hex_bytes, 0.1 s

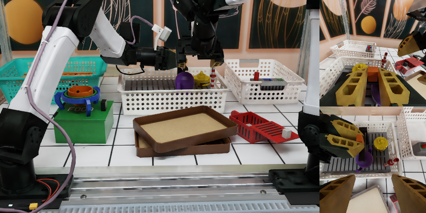R 109 244 945, -2 78 63, 100 -1 4, 74. L 73 254 1033, 99 9 5, 6 -9 -99, 18. Camera 403, 0 37 93, 100 0 0

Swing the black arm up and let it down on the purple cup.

800800800800800800344800800800800800800DCB
